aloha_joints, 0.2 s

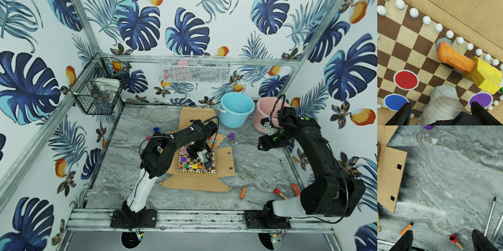R joints -5 82 79 -73 -4 -19, 288 -318 206, 23 7 -97, 25 -97 -1, 71. L joints -38 125 104 -68 0 111, 303 10 72, -1 1 -100, -44 90 1, 70. Camera -135 84 854, 64 -2 -76, 0 -100 3
[-0.665, 2.188, 1.810, -1.188, 0.000, 1.933, 0.75, -0.087, 1.427, 1.375, -1.277, -0.073, -0.340, 0.75]

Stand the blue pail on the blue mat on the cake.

[-0.674, 2.144, 1.930, -1.358, 0.003, 1.898, 0.76, -0.087, 1.427, 1.375, -1.277, -0.073, -0.340, 0.75]
